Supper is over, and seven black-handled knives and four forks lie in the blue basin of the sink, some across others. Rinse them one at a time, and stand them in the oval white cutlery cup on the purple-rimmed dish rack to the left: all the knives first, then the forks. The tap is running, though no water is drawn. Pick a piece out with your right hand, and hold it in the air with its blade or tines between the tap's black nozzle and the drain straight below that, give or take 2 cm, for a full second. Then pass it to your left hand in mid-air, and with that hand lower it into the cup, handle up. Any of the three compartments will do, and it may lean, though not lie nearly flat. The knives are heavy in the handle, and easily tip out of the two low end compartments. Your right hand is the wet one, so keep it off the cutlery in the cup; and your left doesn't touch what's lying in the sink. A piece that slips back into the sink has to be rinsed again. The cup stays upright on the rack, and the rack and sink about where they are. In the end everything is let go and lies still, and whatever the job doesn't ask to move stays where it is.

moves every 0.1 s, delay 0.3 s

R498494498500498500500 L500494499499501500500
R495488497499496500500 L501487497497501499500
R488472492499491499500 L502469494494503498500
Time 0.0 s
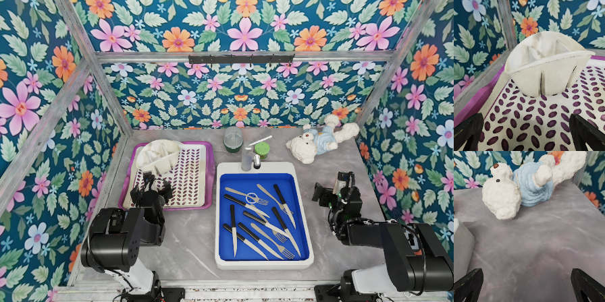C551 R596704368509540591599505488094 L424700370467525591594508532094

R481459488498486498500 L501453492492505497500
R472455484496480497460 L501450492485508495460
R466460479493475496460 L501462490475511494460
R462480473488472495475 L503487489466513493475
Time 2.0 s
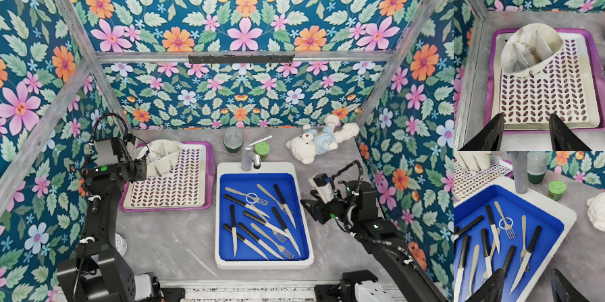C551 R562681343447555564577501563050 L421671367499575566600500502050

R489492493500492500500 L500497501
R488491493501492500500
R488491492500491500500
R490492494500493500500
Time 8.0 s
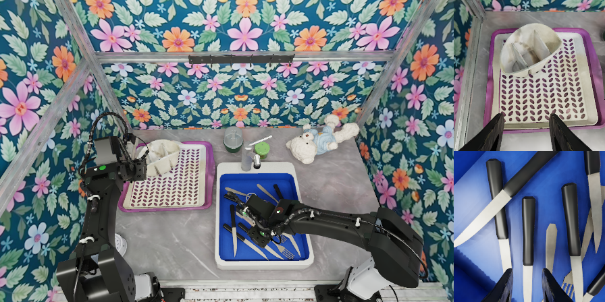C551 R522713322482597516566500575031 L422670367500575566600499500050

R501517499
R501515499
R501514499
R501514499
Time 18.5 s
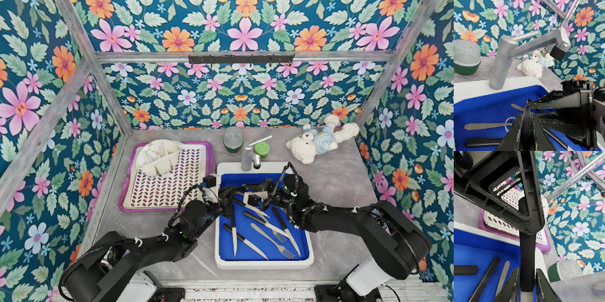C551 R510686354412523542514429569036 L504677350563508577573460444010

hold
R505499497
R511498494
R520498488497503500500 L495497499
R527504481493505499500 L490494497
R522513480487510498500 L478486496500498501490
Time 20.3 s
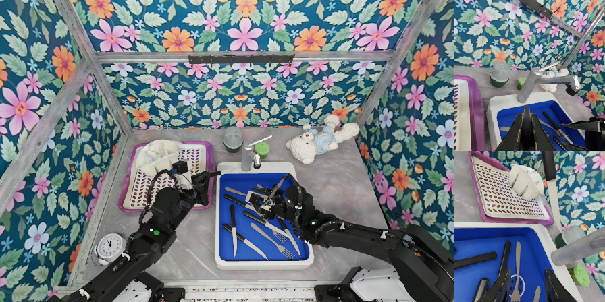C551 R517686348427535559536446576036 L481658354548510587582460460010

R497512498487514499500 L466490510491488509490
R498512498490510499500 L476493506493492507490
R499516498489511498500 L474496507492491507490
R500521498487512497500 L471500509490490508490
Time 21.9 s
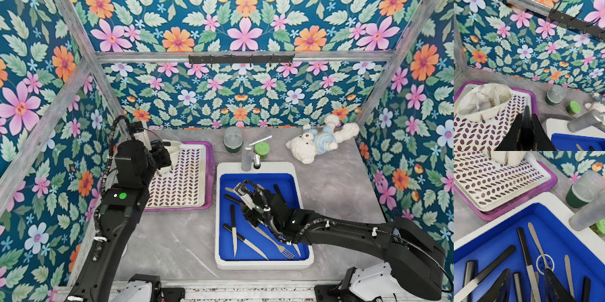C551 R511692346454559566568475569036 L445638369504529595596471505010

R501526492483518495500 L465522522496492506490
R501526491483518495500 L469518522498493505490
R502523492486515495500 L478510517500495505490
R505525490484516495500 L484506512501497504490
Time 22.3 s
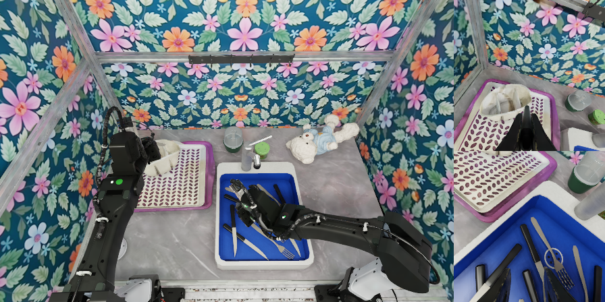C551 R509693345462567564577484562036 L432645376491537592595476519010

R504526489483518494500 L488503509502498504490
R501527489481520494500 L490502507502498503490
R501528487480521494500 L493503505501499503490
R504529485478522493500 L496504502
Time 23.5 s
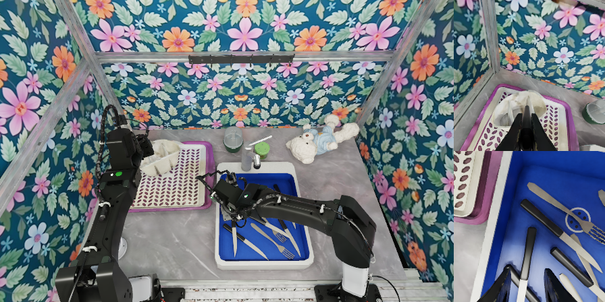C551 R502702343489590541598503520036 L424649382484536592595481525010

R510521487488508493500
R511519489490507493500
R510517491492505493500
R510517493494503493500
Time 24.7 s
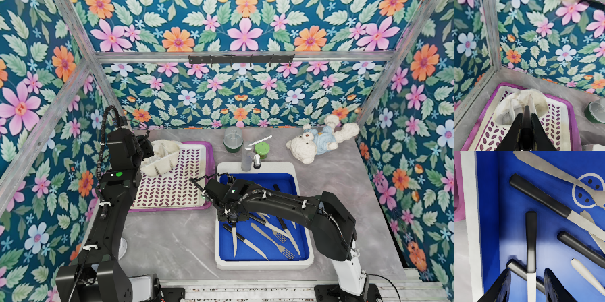C551 R502708339498597526600501504036 L424650382483537591595481525010

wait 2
R501502499 L500504501
R502504497 L500509501499500499490
R504509495501499500500 L499522503498500499490
R506514493 L499531504497500499490
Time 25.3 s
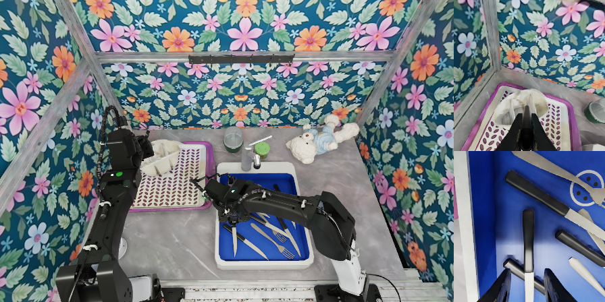C551 R502708339499597525600500504036 L424650382483537591595481525010

R503516494 L499541507496500499490
R499513499502499502500 L498542509496500499490
R495508502503499503500 L499530509
R495509502502499503500 L499522510
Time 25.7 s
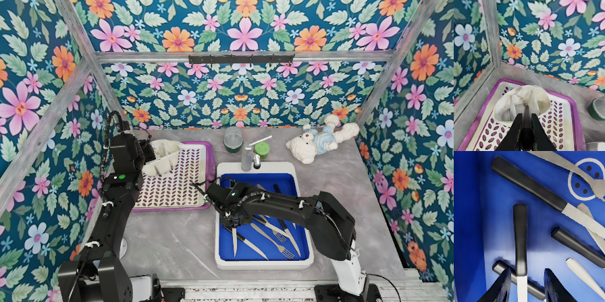C551 R505713337502597523600497504036 L424658382483540590595482526010

R497510501 L499515510502500499490
R499512500 L499514510
R499511499 L500513509
R499510498 L500511508
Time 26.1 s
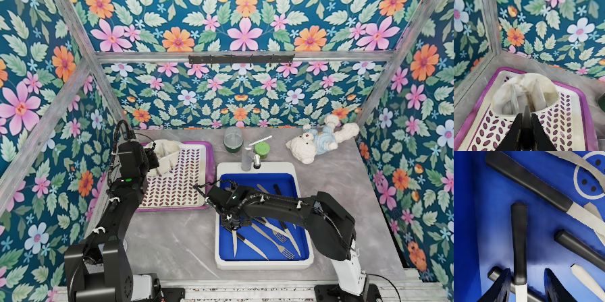C551 R505716337500597524600499504036 L423670384484545588595483527010

R499510498 L500509508
R499509498 L500507508
R500509498 L501507507
R500509498 L501507506
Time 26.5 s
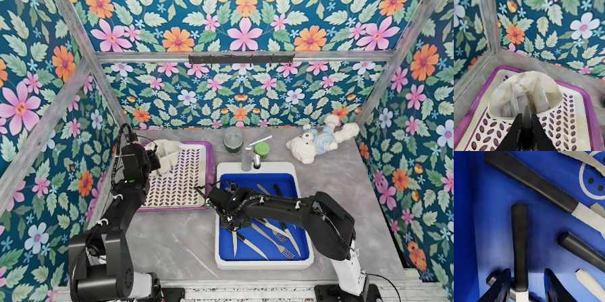C551 R504718338499597525600500504036 L423675386484544588595483526010

R500508498 L501508505
R500508498 L500508505
R501507498 L500506504
R501506498 L500504503
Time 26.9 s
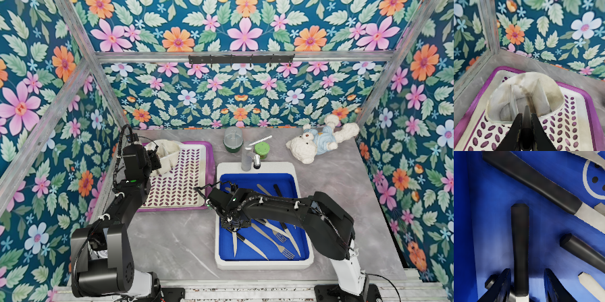C551 R504719338499597525600500504036 L423677388483543589595482526010

R501506497 L500502502
R501505497 L500502502
R501505498 L500503501
R500503499 L500503501
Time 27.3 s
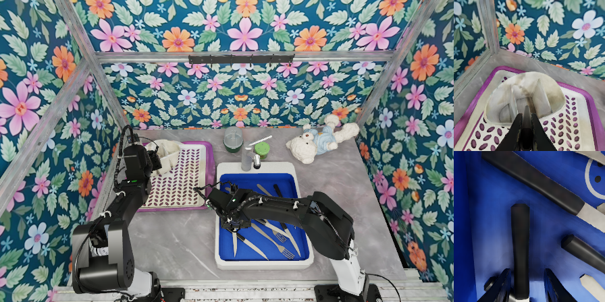C551 R504720338499597525600500504036 L423678388483543589595482526010

R500503499
R500503499
R500503499
R500503499
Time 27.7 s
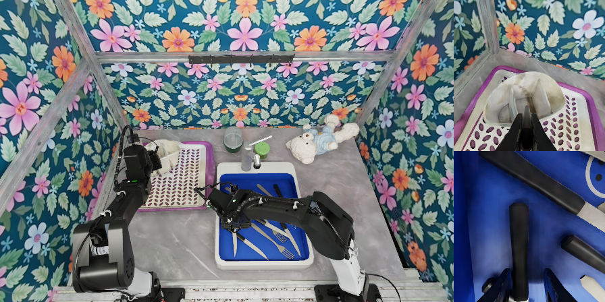C551 R504720338499597525600500504036 L423678389483543589595482527010

R501503499
R501503499
R501503499
R500503499
R500503499
R500503499500500499464 L500500500500501500515
R501503499500500499464 L500500500500501500515
R502503498500500499485 L501500500500501500513
R503503498500500498485
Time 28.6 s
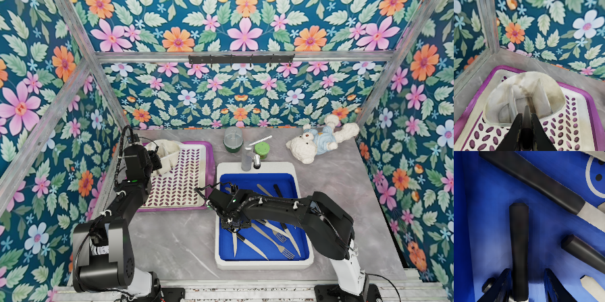C551 R504720338498597525600500504026 L423678389483543589595481527011

R504503497499500498485
R504503497
R503498498
R503493499
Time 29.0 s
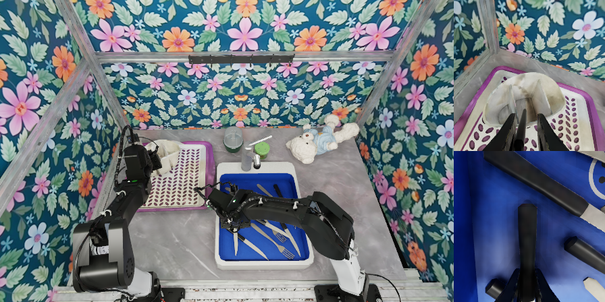C551 R504720338498597526600501504016 L423678389483543589595481527024

R503479500500499499490
R503465501
R505453502505493500490
R503441505511487503490
R502438507516481505490
R502440508519478506490
R502449508521476506490
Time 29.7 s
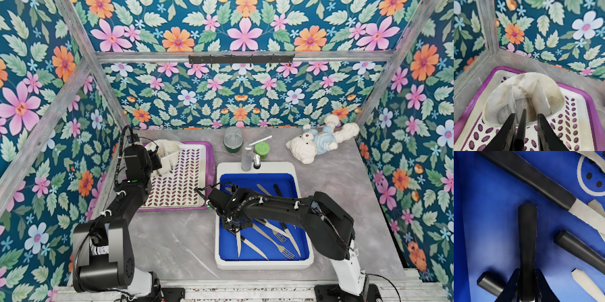C551 R506718337502597524600496507016 L423678389484543589595481526024

R500457510521475506490
R498459512522475507490
R494457514523475509490
R491456515524475510490
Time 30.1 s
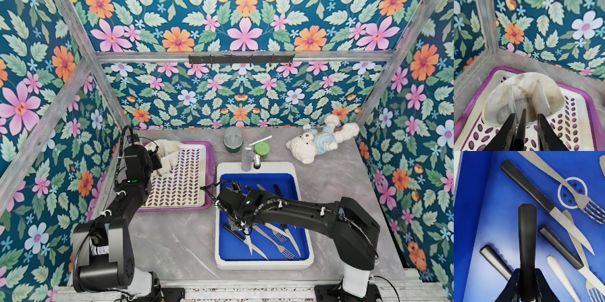C551 R512707335495593536595494530016 L423678389484543589595481526024

R489456516525475511490
R487456518525475512490
R486456519526476512490
R484455521526476512490
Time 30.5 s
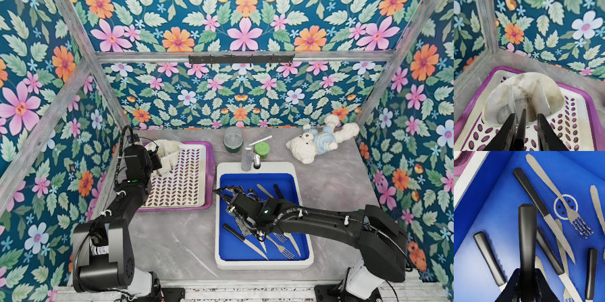C551 R515704335485588545586490549016 L423678389484543589595481526024

R484454522526476513490
R482454523526476514490 L500497497
R481453522526476514490 L501494494
R479451522527475515490 L505485485
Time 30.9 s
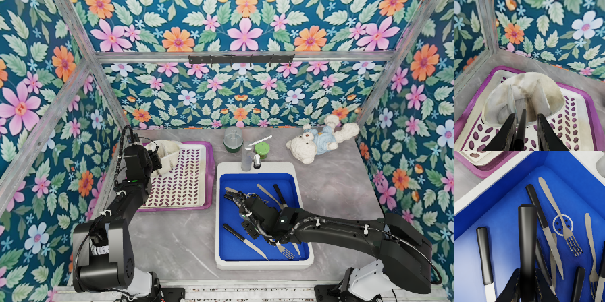C551 R516702336471579554572482567016 L423678389484543589595481526024

R478450521528475515490 L509474477502502499500
R478449520527476515490 L517469470504505498500
R477448519526477515490 L526472468505508497500
R477448518524480515490 L529482470504509496500
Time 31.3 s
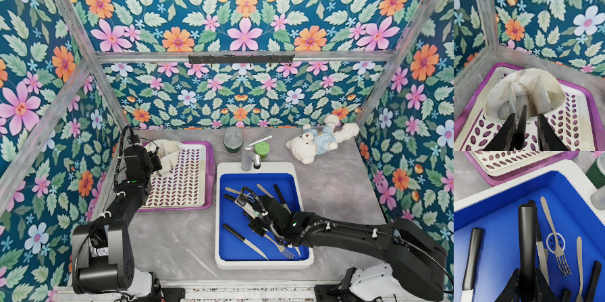C551 R517701340455568558555470578016 L424677386484545588595482526024

R479449516523481515490 L532491471503510495500
R480452515523482515490 L533492471504511495500
R482455515522482514490 L536491470505511494500
R483458512519486512490 L527490479504508495500
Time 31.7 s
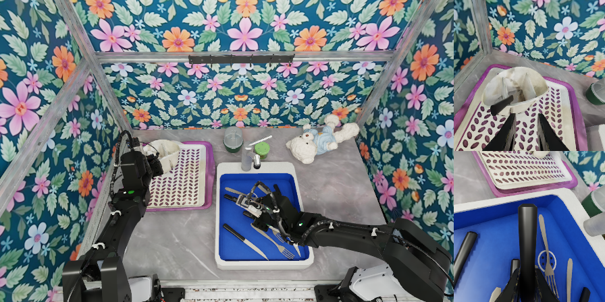C551 R515699343443559557543462582016 L430670377491540591596479518024

R483459512518486512490 L528490480505509494500
R484459512519486512490 L529492479505509494500
R486461514520485512490 L536494473505511493500
R488463512518487511490 L530490478506509494500
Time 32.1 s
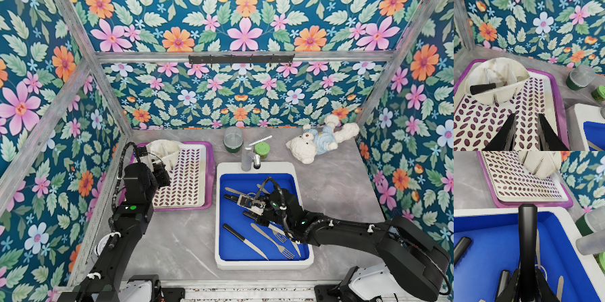C551 R514696346433550555534454582016 L440668369503537593597475507024

R486461510519486511490 L530491480506509494521
R486459510520485511490 L531495479505510493521
R487460511521484511490 L537497476506512493512
R489461510519486511490 L529492482507509493500
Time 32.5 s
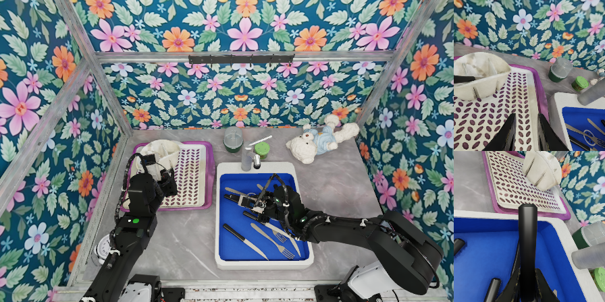C551 R512696348426543552527448581016 L450668361515533593596472494029

R489461509518487511490 L530491484508509493500
R488459508518487511490 L532491485509509492500
R489460509519487510490 L537493482509510492500
R490460509517489510490 L528490487509507492500
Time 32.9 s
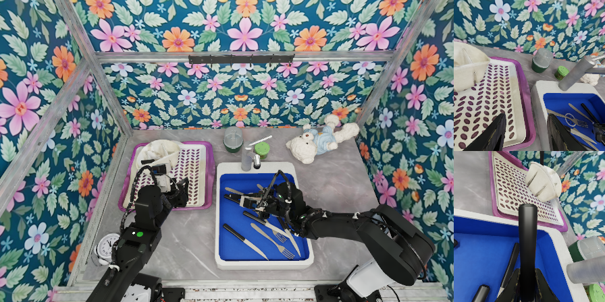C551 R511695350420537547519441579016 L461670354528531591593468482046

R490459509516491510490 L527489490510506492500
R490458509515492510490 L529490490510506491500
R490458510515493510490 L536494487510509491500
R491459510514494509490 L525490492509505492500
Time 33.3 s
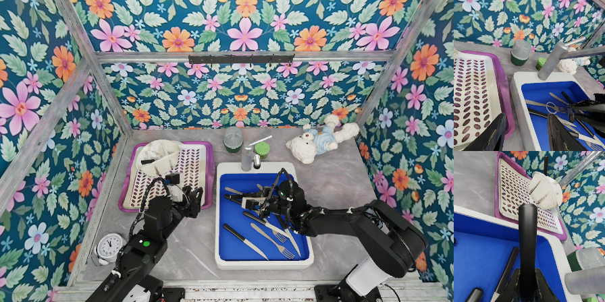C551 R511695351415533542513437577016 L473673347542526587588465468046

R491459510513496509490 L525489496509504491500
R492459509512497509490 L529488496510505490500
R492460510511497509490 L533490495510507490500
R493461509511497508490 L531489503509505490500
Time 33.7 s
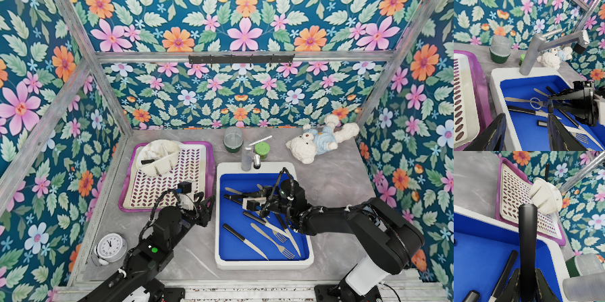C551 R510695351413530539511435575016 L483676342553521582582464456046

R494466508510498507490 L527482511509502490500
R497476504507499505490 L524476514510501489500
R499486501504499503490 L518471512510500489500
R500491500 L514466515510499489500
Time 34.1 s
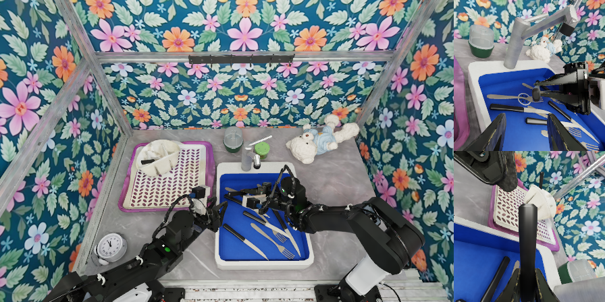C551 R509688353411523539513430571015 L495683341561520576577464448046

R500494500 L511467516509498490500
R500497500 L510472516507498491500
L508477514505498493500
L507479513505498493500
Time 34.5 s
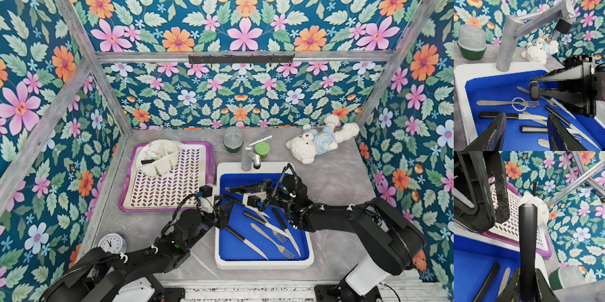C551 R508685353410519539514428569015 L499683343563516576575463445046

R500502500 L507479512505498493500
R500503500 L506480512504498494500
R501502500 L506481513504498494500
R500502500 L505480511504498494500
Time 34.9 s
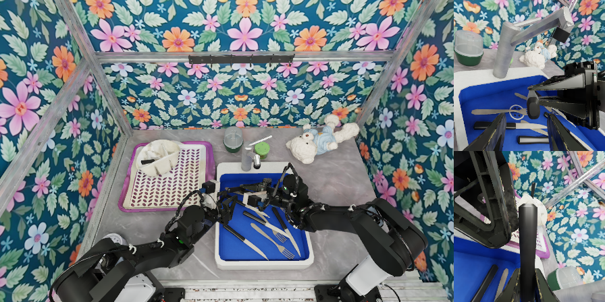C551 R508684353410519539514428568015 L502682346563514576575463445046

R500502500 L504483509503499494500
R500502500 L502483507503499494500
R500502501 L501482506504499494500
R501502501 L501482507504498495500
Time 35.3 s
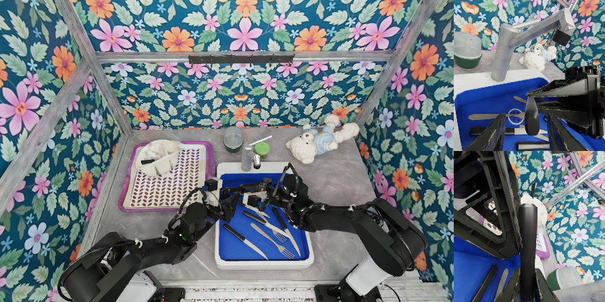C551 R508684353410519539514428568015 L503681348563513576575463445046

R500502500 L501482507504498495500
R500502500 L500485506503498495500
L499491504502499497500
L499497502
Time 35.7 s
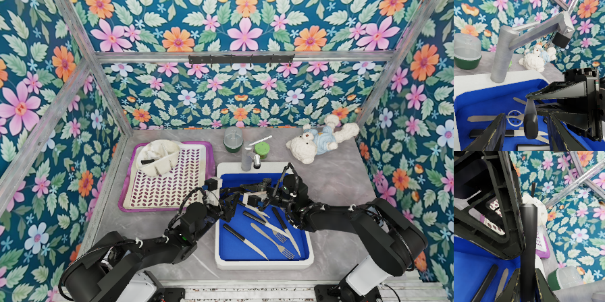C551 R508684353410519539514428568015 L504680349563511577574463444046

hold
hold
hold
L500501499499500500460
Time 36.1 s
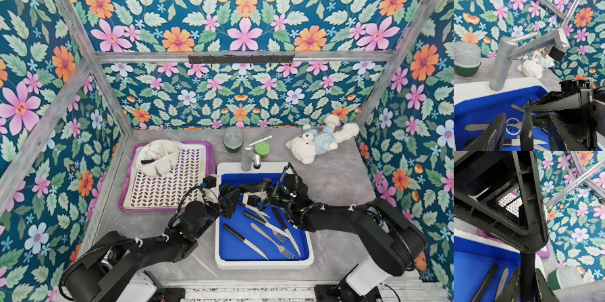C551 R508684353410519539514428568015 L504677350563507577573461444046

L500501499499500500460
L500501499499500500475
L500501500500500500490
L500501499500500501490
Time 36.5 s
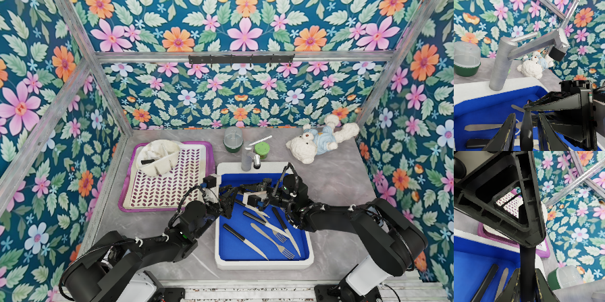C551 R508684353410519539514428568015 L504677350563507577573461444018

L500501500500500501490
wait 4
R500501500499500500526
R500501500499500500526
R500501500500500500521
hold
L500498500
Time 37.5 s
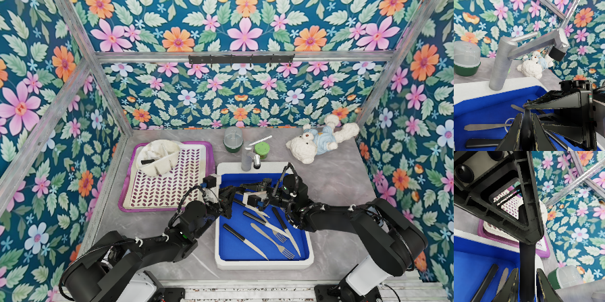C551 R508684353410519539514428568030 L504677350563507577573461444011

L500497500
R506500497 L500497500
R512499495 L500497500
R523499487496502498500 L495494498
R531498478494504497500 L491491497
R525501474489506495500 L479482496500499500490
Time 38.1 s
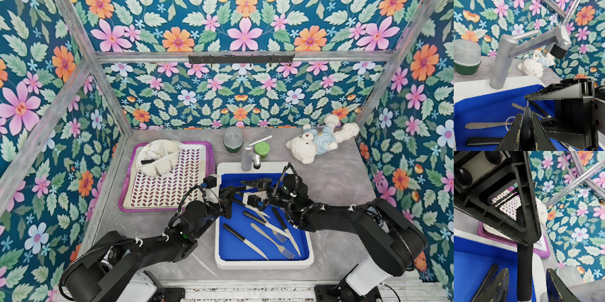C551 R509685353410519539515428568040 L504678350563508577574461444011

R516510476484509492500 L470479496499498501490
R509519484483509492500 L474486495497499502490
R505527485482510491500 L476491498495497504490
R505527487482511491500 L477495502492496506490
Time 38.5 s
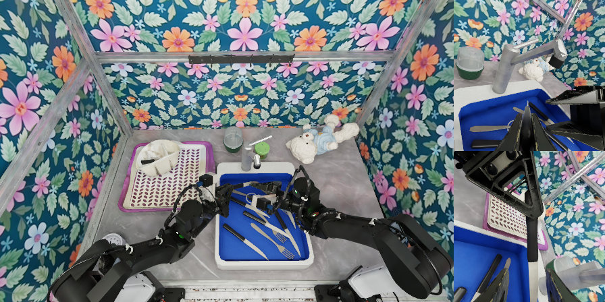C551 R516681349412521543517430569040 L499672350561505579574461445011

R504524486482511491500 L471490506491493507490
R505515490487509493500 L479492503493495505490
R504512493488510494500 L479494504492495506490
R501509494488510494500 L477497506490494507490
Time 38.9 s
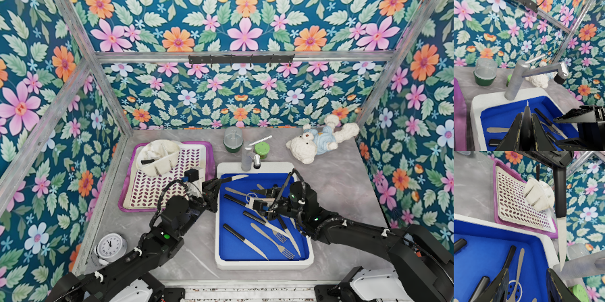C551 R516686344418535546518439578040 L490663350555505583578462451011

R498507492487511494500 L470490509490491507490
R499503494490509495500 L478490505493494505490
R501504494490510495500 L478491505493493505490
R502506493489510494500 L476494507492492506490
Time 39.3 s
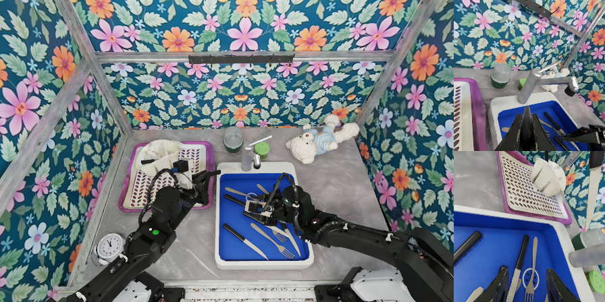C551 R516691341426548547520449584040 L480655354546512588584463461011

R500507490487511494500 L470487510492489506490
R500504493490509496500 L477489508494492504490
R501508493489509495500 L476492509493491505490
R502511492488510493500 L473496511491489506490
